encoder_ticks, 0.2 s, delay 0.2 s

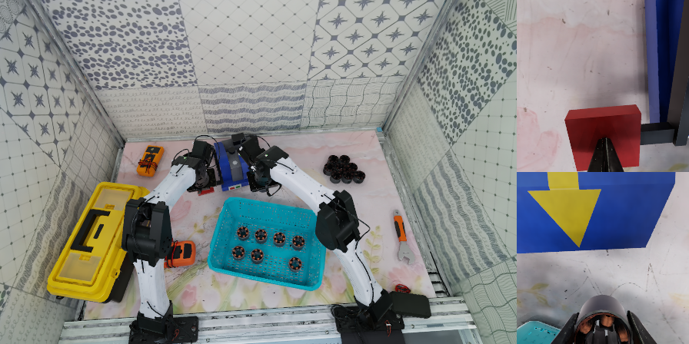R joints 38 134 128 -68 11 25, 434 -15 106, 30 1 -95, 18 -98 4, 42. L joints -16 119 95 -46 -9 -22, 467 201 71, 34 5 -94, 14 -99 0, 2. Camera -108 22 995, 56 -2 -83, -6 -100 -1
2478,3575,3502,1274,2171,2329,42,1866,3407,3134,1525,1946,1796,2

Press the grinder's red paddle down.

2393,3462,3356,1308,2181,2351,31,1867,3427,3213,1433,1953,1795,2
